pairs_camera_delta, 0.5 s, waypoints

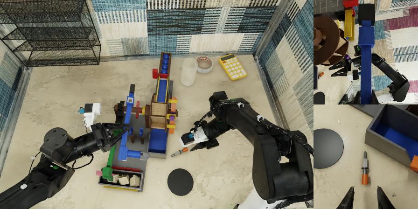R 127 149 797, -57 56 60, -39 -83 40, 35. L -92 71 639, 91 -36 22, 7 -37 -93, 14. Camera 827, -1 -49 -87

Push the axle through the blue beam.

R: position x=-16 y=+27 z=+34 rotation rx=-6.1 ry=-1.1 rz=+0.2 grip=-1 | L: position x=-2 y=-1 z=+0 rotation rx=+0.0 ry=-0.3 rz=-0.5 grip=-14
